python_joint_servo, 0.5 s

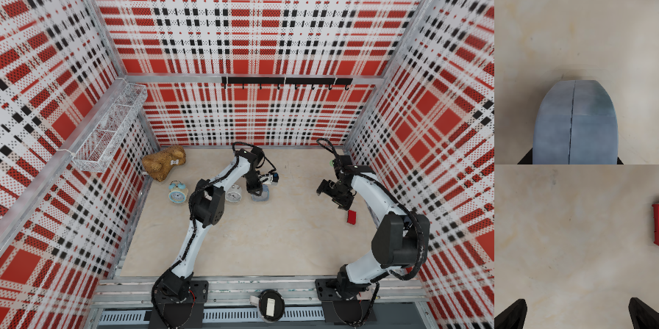R joints 0 92 73 -62 0 37, 318 -304 121, 16 0 -99, -60 -80 -9, 92. L joints -31 139 127 -70 18 57, 401 -2 64, -5 -33 -94, -100 0 6, 39. Camera -123 76 888, 64 -2 -77, -2 -100 2
right.servo_j([-0.006, 1.600, 1.275, -1.085, 0.001, 0.649])
right.gripper.move(0.092)
left.servo_j([-0.547, 2.422, 2.217, -1.229, 0.309, 0.994])
left.gripper.move(0.039)

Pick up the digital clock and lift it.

left.servo_j([-0.545, 2.415, 2.178, -1.199, 0.311, 0.994])
left.gripper.move(0.072)
